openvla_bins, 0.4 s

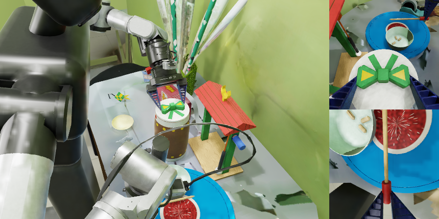R -62 280 748, -2 54 84, 24 82 -52, 14. L 26 -15 934, 25 95 -20, -95 20 -23, 84. Camera 851, 0 -75 -67

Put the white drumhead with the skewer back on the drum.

117 102 133 157 122 134 0 128 128 128 128 128 128 174
